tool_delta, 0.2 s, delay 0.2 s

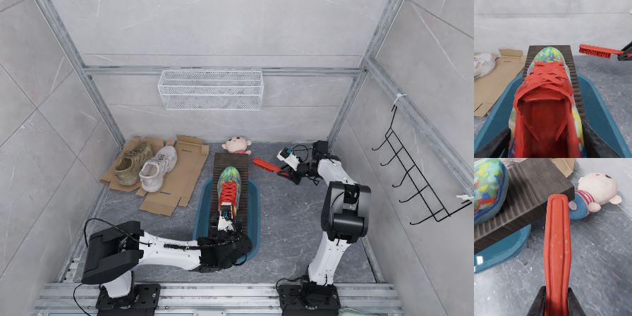R 194 758 567, -70 62 37, 47 0 88, 19. L -26 744 372, 4 23 97, 100 0 -4, 63. Camera 899, 1 76 65, 100 -1 0

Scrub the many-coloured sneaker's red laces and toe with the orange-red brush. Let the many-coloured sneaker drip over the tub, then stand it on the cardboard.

R442516542496501499481 L500500500500500500459
